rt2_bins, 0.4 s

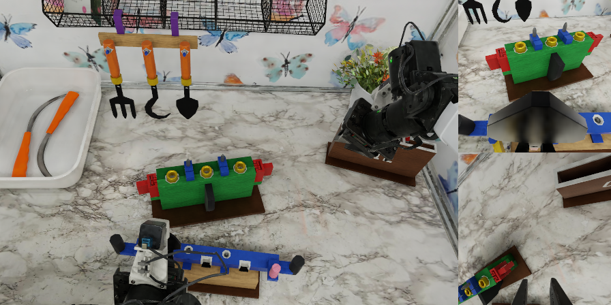R 408 -269 193, 42 23 -88, -41 -82 -40, 23. L 204 60 139, 87 -14 -48, -16 -99 1, 12. Camera 1 -4 698, 59 -7 -80, -3 -100 6

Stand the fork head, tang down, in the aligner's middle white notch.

0 137 92 121 83 92 132 190 128 128 128 128 128 128 255
